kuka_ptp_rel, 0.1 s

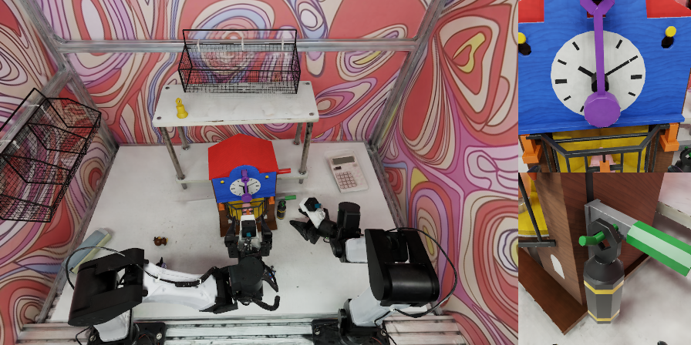R joints -1 91 21 36 -49 -27, 324 -188 82, 58 73 -35, 78 -62 1, 49. L joints -79 103 50 51 -80 -1, 237 -31 220, 100 5 -1, 5 -100 -2, 66. Camera -123 -58 873, 63 -1 -78, -2 -100 -1

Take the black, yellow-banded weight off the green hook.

R: PTP_REL {A1 -0.01, A2 0.05, A3 0.01, A4 0.03, A5 0.00, A6 -0.01}
R: GRIP(47.7)
L: PTP_REL {A1 0.03, A2 0.14, A3 -0.20, A4 1.14, A5 0.05, A6 0.76}
L: GRIP(65.6)
